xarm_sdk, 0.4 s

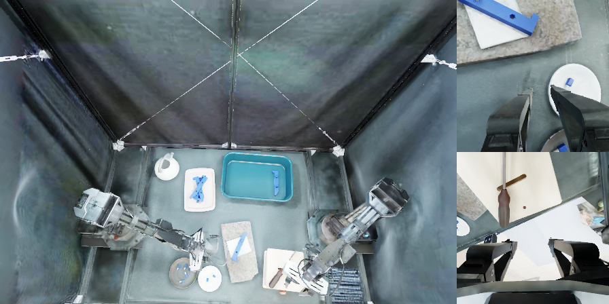R -236 -240 202, -32 17 -93, -48 -88 0, 45. L -127 70 68, -20 -57 -79, -97 0 25, 18. Camera -219 19 1258, 45 -1 -89, 2 -100 2
right.set_servo_cartesian([-236.4, -239.8, 202.1, 179.9, 21.3, -28.8])
right.set_gripper_position(630)
left.set_servo_cartesian([-126.7, 70.2, 68.4, 162.7, -33.8, -80.2])
left.set_gripper_position(258)

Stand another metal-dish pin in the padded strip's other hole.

right.set_servo_cartesian([-236.3, -239.7, 201.9, 179.9, 21.4, -28.8])
right.set_gripper_position(638)
left.set_servo_cartesian([-164.8, 115.2, 70.3, 164.8, -16.0, -80.8])
left.set_gripper_position(252)
